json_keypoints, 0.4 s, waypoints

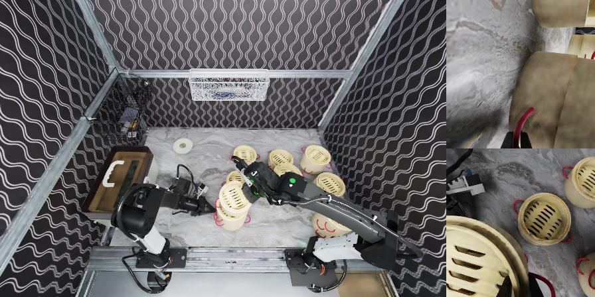R 220 -36 222, 46 35 -82, 63 -78 2, 15. L 194 104 27, -6 -88 -47, -1 -47 88, 7. Camera -115 57 895, 62 0 -79, 0 -100 0
{"right": {"points": [164.4, -78.4, 320.1, 208.6, -22.5, 221.9, 230.6, -49.9, 222.6]}, "left": {"points": [201.3, 209.2, 83.9, 194.2, 97.3, 39.0, 194.5, 110.3, 15.0]}}

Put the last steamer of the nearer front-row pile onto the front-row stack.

{"right": {"points": [165.8, -73.7, 313.3, 214.7, -18.9, 217.8, 227.5, -34.3, 217.6]}, "left": {"points": [201.5, 209.4, 84.6, 194.7, 98.0, 38.8, 195.0, 109.8, 16.8]}}
